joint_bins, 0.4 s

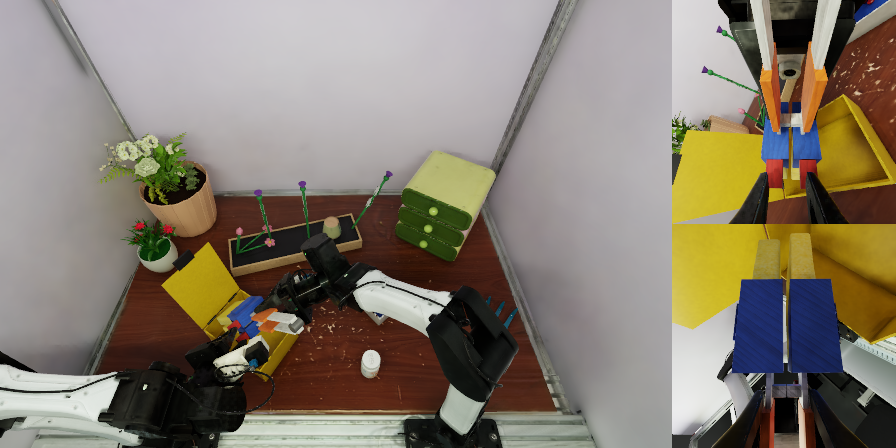R joints 45 98 66 -6 -57 95, 198 97 193, -32 88 -36, -51 -48 -72, 33. L joints -91 48 41 -60 -62 -9, 144 145 204, 87 -21 -44, -49 -47 -74, 28. Camera -113 -69 877, 64 2 -77, 0 -100 -2

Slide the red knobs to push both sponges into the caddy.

128 128 128 128 128 128 0 128 129 129 126 128 126 80
